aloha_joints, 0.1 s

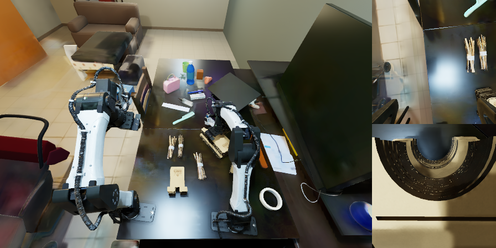R joints 11 128 110 -74 0 -27, 419 -151 68, -2 -1 -100, 62 -79 -1, 90. L joints 13 78 98 -85 6 11, 273 274 297, 44 -1 -90, 0 -100 2, 94. Camera -111 -1 798, 64 4 -77, 10 -99 3
[0.224, 1.353, 1.703, -1.481, 0.108, 0.192, 1.00, 0.184, 2.226, 1.922, -1.292, 0.004, -0.478, 0.95]

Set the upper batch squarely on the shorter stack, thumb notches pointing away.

[0.224, 1.353, 1.703, -1.481, 0.108, 0.192, 1.00, 0.189, 2.233, 1.870, -1.231, 0.005, -0.471, 0.80]
